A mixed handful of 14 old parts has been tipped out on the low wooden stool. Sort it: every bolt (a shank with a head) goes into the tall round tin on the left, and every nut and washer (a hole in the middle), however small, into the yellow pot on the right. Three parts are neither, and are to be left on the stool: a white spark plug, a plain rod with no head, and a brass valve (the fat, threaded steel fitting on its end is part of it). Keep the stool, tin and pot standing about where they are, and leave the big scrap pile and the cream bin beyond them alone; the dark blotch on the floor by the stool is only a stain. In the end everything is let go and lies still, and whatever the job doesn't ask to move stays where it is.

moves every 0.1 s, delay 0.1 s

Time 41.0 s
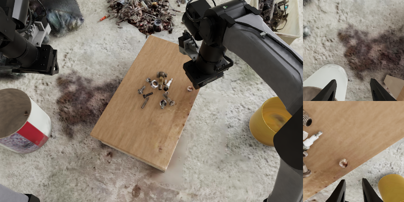C562 R536646333500600504588498547028 L430635341501597525599501490056

R491499503502499502500
R494499504
R497500503
R498500503
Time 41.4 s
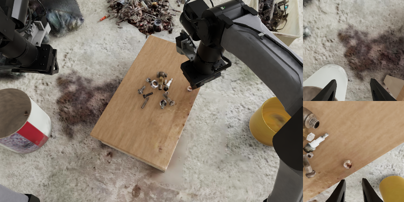C562 R534646334499600505588499548028 L430635341501597525599501490056

R499501502
R499501502
R499501502
R499501502
R499501502
R499501502
R499501502
R499501502
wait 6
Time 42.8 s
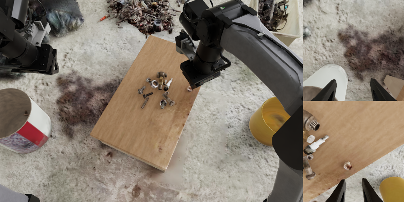C562 R534646334498600506588499548028 L430635341501597525599501490056

R497500500
R494501501
R493501501
R493501501
R493501502
R494500502
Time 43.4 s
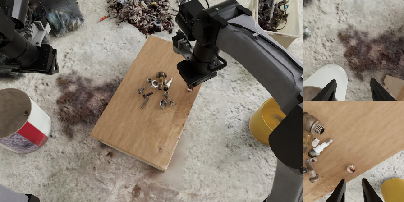C562 R531647335498600506588499548028 L430635341501597525599501490056

R496504501498501500500
R498506499497501499500
R500507498497500499500
R501508497497500498500
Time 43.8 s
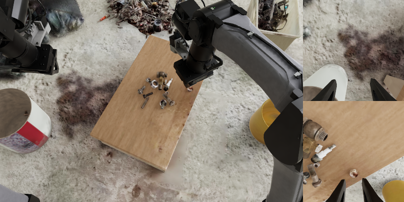C562 R530648336498600506588499548028 L430635341501597525599501490056

R502508497497500498500
R502508497496500498500
R502510497496500498500
R502509496496500498500
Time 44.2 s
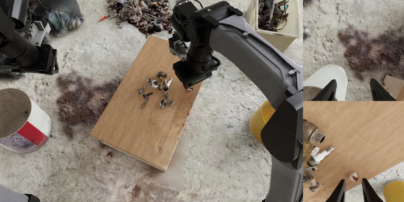C562 R530651336499600503588499548028 L430635341501597525599501490056

R502507496497500498500
R502507496497500498500
R502508496496500498500
R502509496496500498500
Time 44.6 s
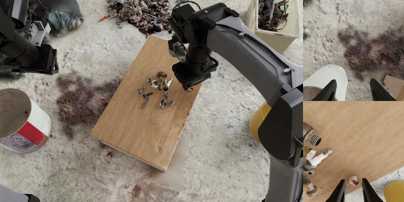C562 R530653336500600502588499548028 L430635341501597525599501490056

R502509496496500498500
R502507496497500498500
R502507496497500498500
R502509496496499498500
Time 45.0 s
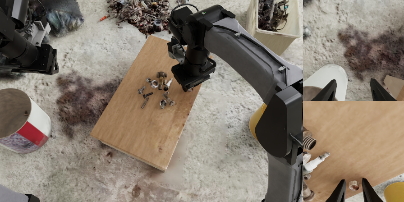C562 R530654336501600500588499548028 L430635341501597525599501490056

R502511496496499497500
R500500500500500500500
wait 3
R500501500500500500495
R500501500500500500495
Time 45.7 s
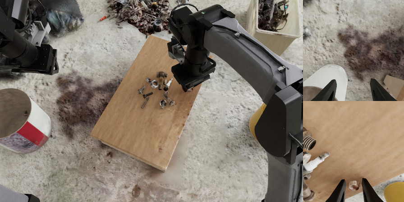C562 R530654336501600500588499548027 L430635341501597525599501490056

R500501499500500500491
R501501499499500500491
R501501498499500500491
R501501497499500499492
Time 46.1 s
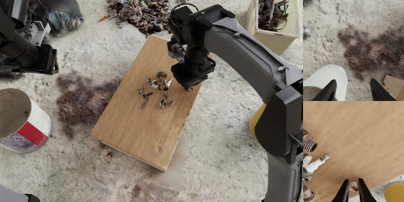C562 R529654336501600501588499548016 L430635341501597525599501490056

R501501497499500499493
R501501497499500499495
R502501497499500499495
R501501497499500499506
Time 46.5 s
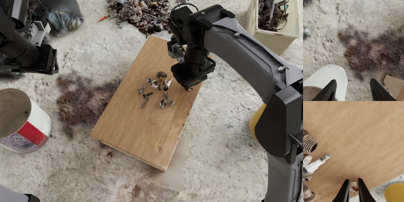C562 R529654336501600501588499547016 L430635341501597525599501490056

R502501497
R502501497
R502501497
R501501497
R502501497
R502501497
R502501497
R501501497
R501501497
R502501497
R502501497
R502501498
R501501497
R501501497
R502501497
R502501497
R502501497
R501501497
R501500498
R502501497
R502501497
R501500497
R502501498
R502501498
R502497498 L503500501500503501495
R502494498500500500500 L506500501500506501495
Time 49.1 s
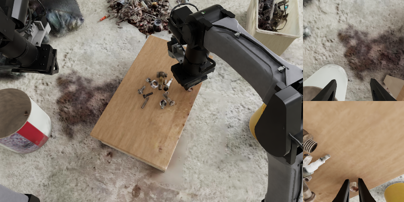C562 R529654336501600501588499547016 L430635341501597525599501490054

R502486498503500501500 L514499503500512502494
R502479498505500502500 L520499504500518503494
R503467497508500504500 L525500504500522505494
R503455496511500505500 L527504504498524506494
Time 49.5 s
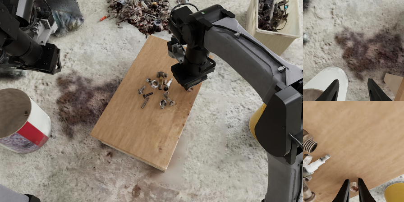C562 R529653336500600501588499547016 L436632342503596528597504476046

R508449496512501506500 L527508503497525506494
R514451495512502506500 L526510503497526507494
R525465496508506503500 L526509501498526507494
R535477497504508502500 L527508501498526507494
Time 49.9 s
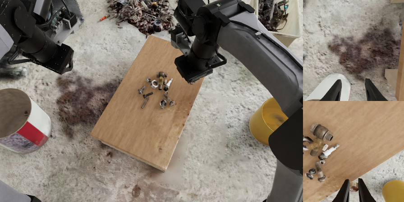C562 R530641336494599513588499547016 L446632342505596527587509452037

R543487499502511500500 L527508501498526507494
R545491498500512500500 L527509501498526507500
R542490495501511500500 L526510499498526507500
R541488494502511500500 L527510498498526507500
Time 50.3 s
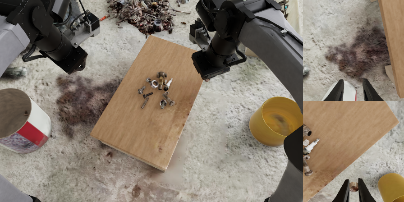C562 R543640337496599512593499536016 L456631342507596526571513431032

R541488491502511500500 L527509497499526507500
R542488491502511500500 L527509497499526507500
R541490490502511500500 L527510496499526507500
R541490490502511500500 L527510496499526507500
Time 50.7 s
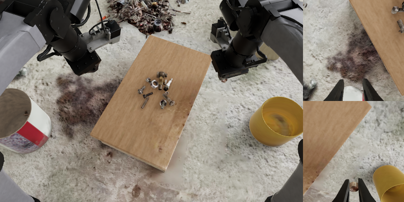C562 R555640336498599511597499525016 L465631340510596526550518415032

R540491488502511500500 L527511495499526507500
R539491487502511500500 L527511494499526508500
R538492485502512500500 L527511493499526508500
R537492485502512500500 L526511493499527508500
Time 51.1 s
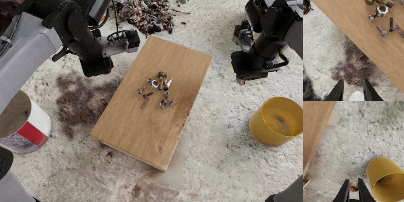C562 R567640333499600509599499512016 L475631338512596525526521406032

R537492483502512500500 L526512492499526508500
R536493482502512499500 L525512491499526508500
R535493480502512499500 L526513489500526508500
R535494479503512499500 L525513488500526508500
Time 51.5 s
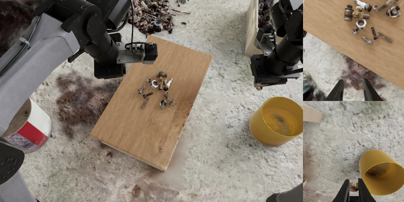C562 R578640329501600508600499500016 L485631335514596524499524403032

R535494478503513499500 L525513488500526508500
R534495477502513499500 L525512489500526507500
R532495476502513499500 L525513488500526507500
R531497475502513499500 L524513486500526508500
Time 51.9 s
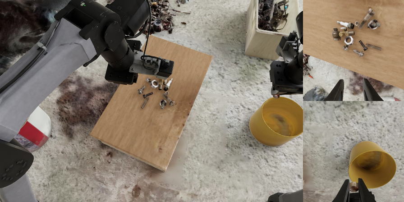C562 R587641323501600506599499488016 L493631331515596523476526407032

R527504476502511499500 L524514485501526508500
R523511480502510498500 L524514484501526508500
R515520487502506498500 L523515484501526508500
R510526495503504498500 L523514484501526508500
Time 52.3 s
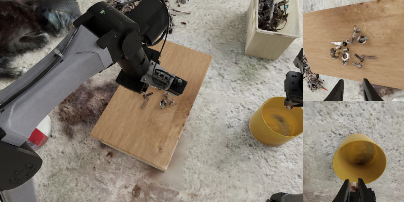C562 R595646316501600503597499475016 L503631325518596521449528419032

R507528500505502498500 L524516484501526508500
R506528502506502498500 L523517483500526509500
R507515504507502497500 L515517489500519508500
R507508505507502497500 L511524494498513509500
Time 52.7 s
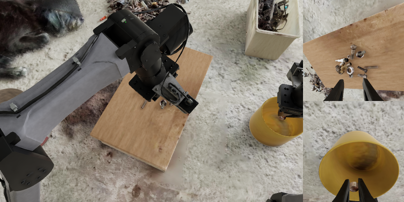C562 R595657314501600502597499475016 L511632319519596520429528435032

R508503506507502497500 L507529498496508509500
R507505502505501498500 L508532499495506509500
R506504500504501498500 L507532498495505509500
R506503500504501498500 L505528497496505508500
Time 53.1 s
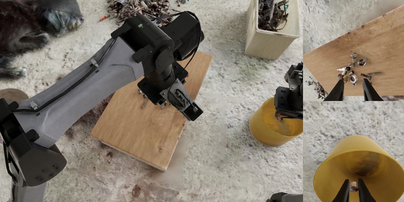C562 R595660316502600505597499475016 L514636319517597517424524439032

R505502499503501498500 L504523498496504507500
R505500499503501498500 L501519499497503506500
R505500499503501498500 L500520499497502506500
R505500498502501498500 L499522498496502507500
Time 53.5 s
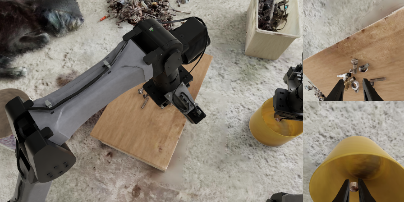C562 R595661316502600505597499474016 L516639319515598515422522442032

R505501498 L501524498496502507500
R505501498 L501526498496502508500
R504501497 L499522498496502507500
R504500497 L498518498497501506500
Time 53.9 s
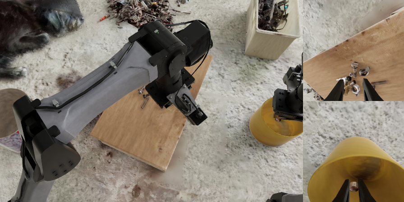C562 R595662316502600506597499474016 L517642319513598514421519442032

R504499497 L497515499497501505500
R504498497 L497515499497501505500
R504499497 L497515498497501505500
R504499497 L497515498497501505500
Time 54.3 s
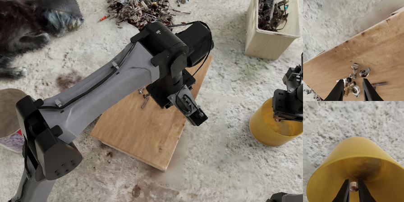C562 R595662316502600506597499474016 L517642319513598514420519442032

R504498497 L496516498497501505500
R504498497 L496516498497501505500
R504498497 L496516498497501505500
R504498497 L496516498497501505500
R504498497 L496516498497501505500
R504498497 L496516498497500505500
R503497498 L496514498497500505500
R502497500 L496510498498500504500
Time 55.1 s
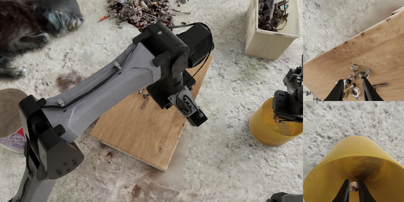C562 R596663315502600506596499473016 L517644319512599512420517443032

R502498500 L497506498499500503500
L497504499
L497504499
L498504499
L498504499
L498504498
L498504498
L498504499
L497504499
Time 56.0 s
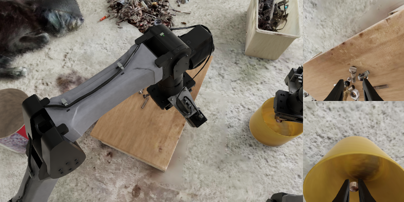C562 R596662315503600507596499473016 L517644319511599512419516443032

L497504499
L497504499
R500503500 L500505500
R500506500 L501506502
R500506500 L502507503
R500507501 L502506503499500502500
R500508502 L501504502
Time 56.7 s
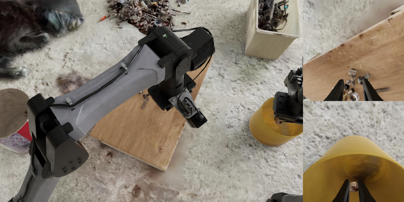C562 R596664315503600507596499473016 L517647319509599511419514443032

R500508502 L500502501
R500509502 L500503501499500502500
R500509502 L500506501
R500509501 L500506501
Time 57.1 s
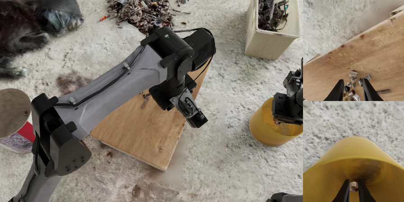C562 R596666315503600508596499473016 L518648319508599510419513443032

R500511501 L498506500499500502500
R500512501 L498507500
R500511501 L498507500498500502500
R500512501 L498510500498499503500
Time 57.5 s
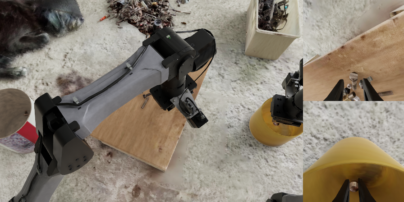C562 R596667315504600508596499473016 L518649319508599510419512443032

R500513502 L499511500498499503500
R500513501 L499509500498499503500
R500515501 L499506500
R500516500 L499504500
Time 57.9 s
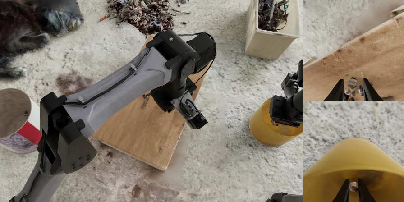C562 R596669315504599510596499473016 L518652319505600508418509443032

R500516500 L499503500
R500513500 L499505500499499502500
R500510501 L499507500
R499509500 L499509500
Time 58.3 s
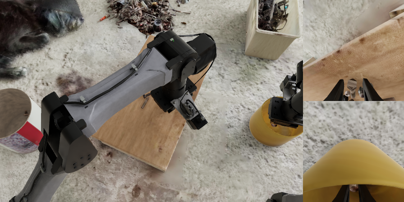C562 R597671315504599510596499473016 L518653319504600507418508443032

R499509499 L499509500499499502500
R499509498497500501500 L499510500498499502500
R499509498497500501500 L499512500498499503500
R499509498497500501500 L499513500498499503500
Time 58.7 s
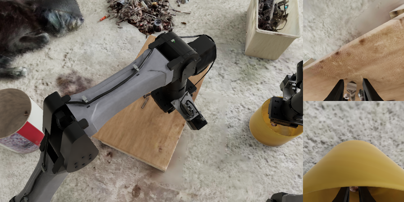C562 R596671315504599510596499473016 L518654319504600507418507443032

R499508499497500501500 L498514500498499503500
R500500500500500500500 L500500500500500500500
hold
L500499500
hold
R499503500499500501500 L500500500500500500495
R499506500498500501500 L500499500500500500495
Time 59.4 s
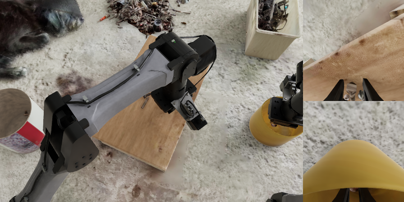C562 R597671315504599510596499473016 L518654319504600507418507443030

R499508500497499502500 L500500500500500500491
R499508500497500502514 L500500500500500500491
R499508500497500502511 L500500500500500500491
R498507500497499502506 L500500500500500500491
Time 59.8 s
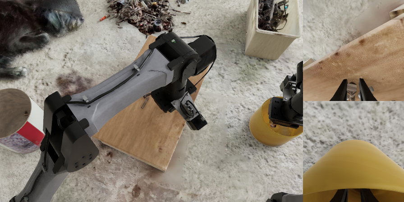C562 R597671315504599510596499473024 L518654319504600507418507443019

R498507500497499501500 L500500500500500500492
R498507500497499501500 L500500500500500500493
R498507500497499502500 L500500500500500500495
R498507500497499502500 L500500500500500500495
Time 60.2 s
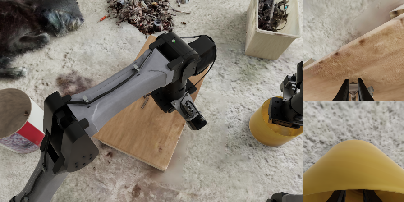C562 R597671315504599510596499473027 L518654319504600507418507443015

R498507500 L500499500500500500506
R498507500497500501500
R498507500
R498505500
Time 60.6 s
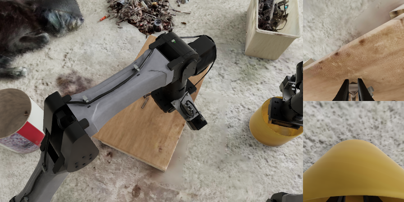C562 R597672315504600509596499473027 L518654319504600507418507443015

R498504501
R498504501
R499503501
R499503501
R498504501
R498504501
R498504501
R499504501
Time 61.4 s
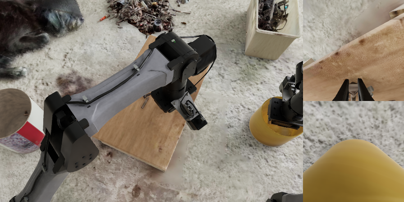C562 R597672315504600508596499473027 L518653319504600507418507443015

R499504501
R499503501
R499501501
R499501501
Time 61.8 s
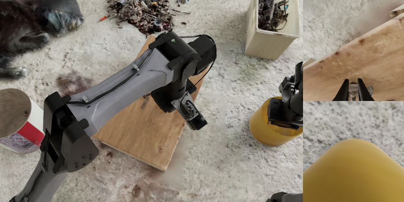C562 R597673315503600507596499473027 L518653319504600507418507443015

R499501501
R499501501
R499501502
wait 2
R500500502
R500500502
R500499502
R500499502
R500495502 L500494500501499499500
R501491503 L500488500502498497500
R501480505501502501500 L499473500504495494500
R501470505501503501500 L499458499505493491500
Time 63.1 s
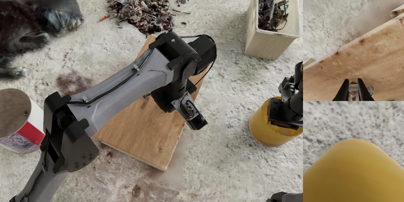C562 R597672316503600508596499473027 L518653319504600507419507442015

R500463502500504501500 L490446505507486488500
R498460497499505501500 L482436511508481486500
R496459493499506502500 L471444519506476487500
R496457491499506502500 L461462526503473491500
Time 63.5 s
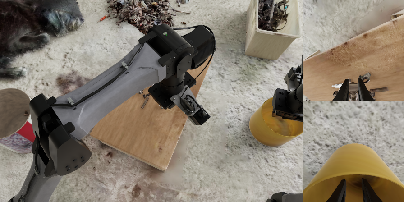C562 R598663318504600508595499470027 L516640321512598514427518434015

R496465490499505501500 L466482523500478495500
R496465490499506502500 L467490521499478496500
R496465490499508502500 L466489519500478496500
R497468492500507501500 L473486514501481495500
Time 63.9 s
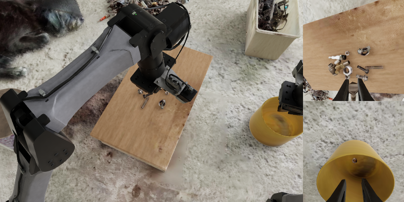C562 R598654318503600507594499466027 L505640328509599514443516420015

R495465493501508501505 L469480518503479493500
R494464491500508502505 L466478521504477493500
R495467493500507502500 L472480518504480493500
R487471498500504502500 L470481519504479493500
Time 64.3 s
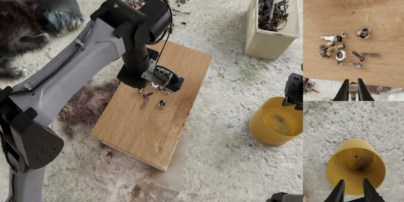C562 R598646319504600509591500459031 L495638333507599514460515410015

R478477500500502502500 L467483518504477493500
R479482500 L473484514504481493500
R477487504499501502500 L468482517505479493500
R475491506499500502500 L467481517506477492500
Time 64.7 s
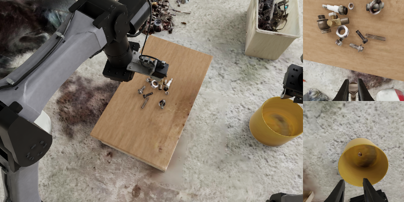C562 R593641320503599510591501460031 L485638336505599513476514404015

R478493506 L474483514506481493500
R476495507499499502500 L469483514506479493500
R475494508499499502500 L467483515506477493500
R478494506 L474485512506481493500
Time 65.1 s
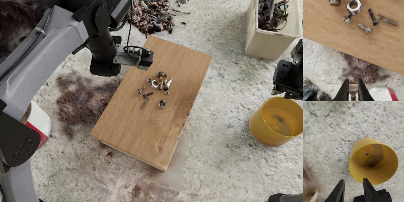C562 R586640323502599510593502462031 L477637338504599514493514401015

R475494506499499502500 L469484513507479493500
R474494506499500502500 L466484511507477493500
R478495505 L474485509507481494500
R475495504500499502500 L469484510507479493500
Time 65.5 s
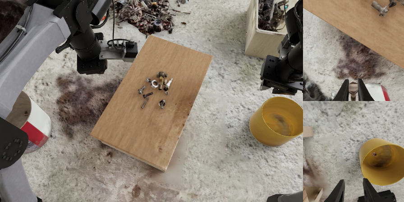C562 R577639327501599511594503466031 L465636340503599514515513402015

R473495504500499502500 L466485509508477493500
R466493506500498502500 L459486507507474493500
R463493507500497502500 L454485507508471493500
R464494505499498502500 L456485506508471493500
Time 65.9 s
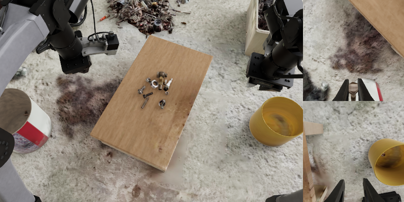C562 R568638329499599513595504471031 L453636341501599515537513408015

R465495502499499502500 L458487504508471493500
R465495500499499502500 L458488502508471494500
R465495499499499502500 L458488500508471494500
R464495498499499502500 L458489498509471494500
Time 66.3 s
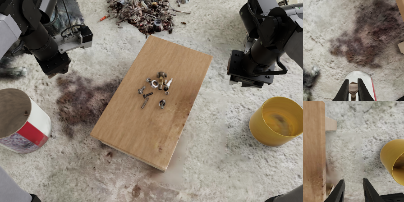C562 R556637330497599513597506475031 L439635340500599515561512421015

R464495498499499502500 L459489498509470494500
R464495496499499502500 L460490496509470494500
R465495495499499502500 L461490496510471495500
R465496493498498502500 L462491493510471495500
